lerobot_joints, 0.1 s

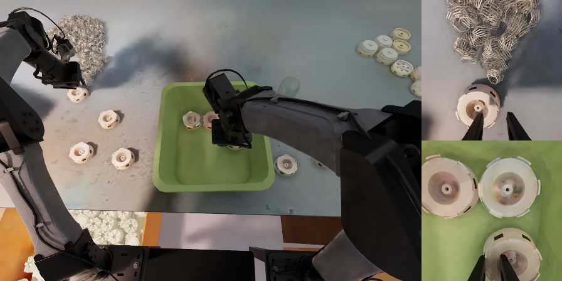R joints 33 108 70 -39 8 28, 333 -58 38, 25 1 -97, 6 -100 0, 18. L joints 23 143 129 -59 5 15, 515 450 49, 28 4 -96, 12 -99 -1, 30. Camera 63 -16 578, 43 2 -90, 3 -100 -1
{"right_j1.pos": 32.7, "right_j2.pos": 107.8, "right_j3.pos": 70.0, "right_j4.pos": -38.8, "right_j5.pos": 8.1, "right_j6.pos": 28.3, "right_grip.pos": 19, "left_j1.pos": 22.6, "left_j2.pos": 142.9, "left_j3.pos": 129.2, "left_j4.pos": -59.2, "left_j5.pos": 4.5, "left_j6.pos": 14.6, "left_grip.pos": 32}

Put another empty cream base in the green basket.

{"right_j1.pos": 32.7, "right_j2.pos": 107.7, "right_j3.pos": 69.9, "right_j4.pos": -38.3, "right_j5.pos": 7.9, "right_j6.pos": 27.9, "right_grip.pos": 4, "left_j1.pos": 22.5, "left_j2.pos": 142.8, "left_j3.pos": 129.2, "left_j4.pos": -59.0, "left_j5.pos": 4.1, "left_j6.pos": 14.5, "left_grip.pos": 32}
